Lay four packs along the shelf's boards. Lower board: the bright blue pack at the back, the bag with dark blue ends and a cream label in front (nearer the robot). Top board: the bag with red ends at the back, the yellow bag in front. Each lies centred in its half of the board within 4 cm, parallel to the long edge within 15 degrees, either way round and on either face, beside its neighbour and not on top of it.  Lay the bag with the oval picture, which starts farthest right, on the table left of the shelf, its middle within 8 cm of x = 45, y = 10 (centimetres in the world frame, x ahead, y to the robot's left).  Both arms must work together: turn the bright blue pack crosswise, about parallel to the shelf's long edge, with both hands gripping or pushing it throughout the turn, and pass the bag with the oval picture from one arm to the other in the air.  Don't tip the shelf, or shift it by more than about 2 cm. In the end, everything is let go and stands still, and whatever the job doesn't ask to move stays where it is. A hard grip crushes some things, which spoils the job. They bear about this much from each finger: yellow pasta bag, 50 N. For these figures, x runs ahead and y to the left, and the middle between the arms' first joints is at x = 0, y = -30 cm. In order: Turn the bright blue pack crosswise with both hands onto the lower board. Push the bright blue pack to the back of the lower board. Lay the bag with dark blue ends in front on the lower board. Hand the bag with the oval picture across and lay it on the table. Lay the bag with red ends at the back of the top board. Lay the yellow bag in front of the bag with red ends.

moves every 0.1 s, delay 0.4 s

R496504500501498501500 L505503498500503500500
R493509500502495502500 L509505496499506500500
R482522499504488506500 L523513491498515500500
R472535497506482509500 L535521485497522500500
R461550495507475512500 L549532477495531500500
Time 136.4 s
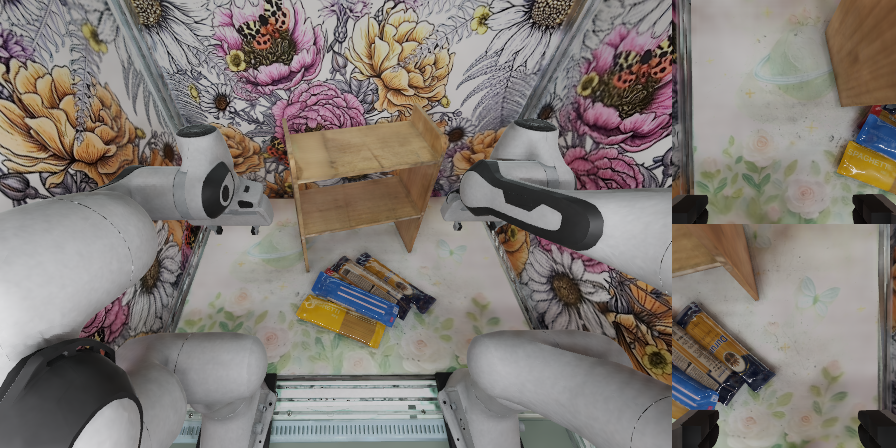C550 R590642368500600499600500501077e592558252 L438644366499600498600501500079e440558252

R454560494508471514500 L558539472494536499500
R451567495507469513500 L560544469492539498500
R451570496505469511500 L559546467491540498500
R453572498502471507500 L553548467489540497500
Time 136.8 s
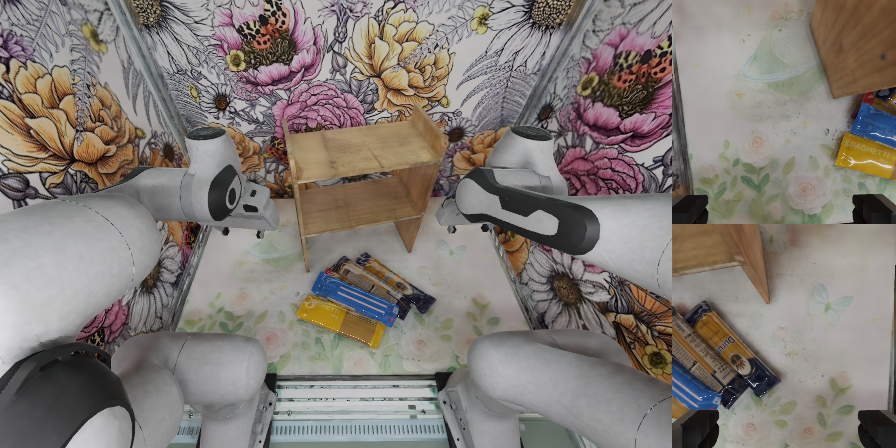C550 R587645368497600502600503509077e593558252 L441646365499600497599501490079e439558252

R454573501499472503500 L549549467488540497500
R455574502495474497500 L541550467488540495500
R455575503493475492500 L536551468487540494500
R453569497491476485500 L530551473490540492500
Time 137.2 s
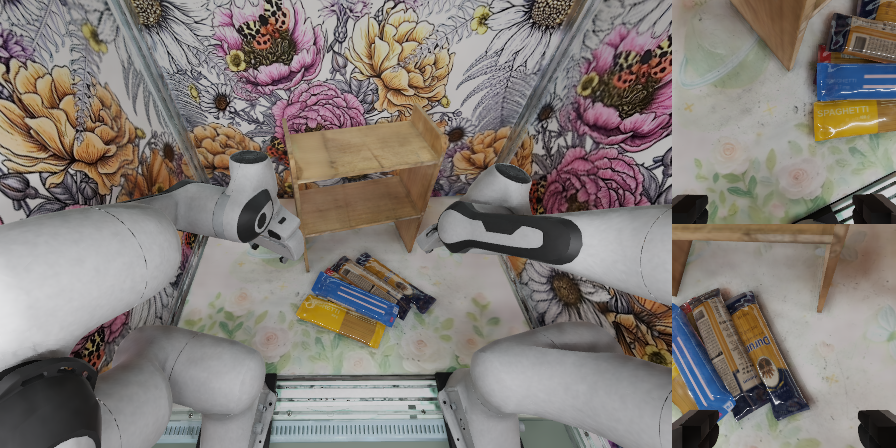C550 R571663366481598509590514541077e600555261 L460657356496599490586498449079e434557255

R450563492491477480500 L526550478492539491500
R447547479496478477500 L524547489497538489500
R444531467501480478500 L522544497502538488500
R447514459507483483500 L524539507507537488500
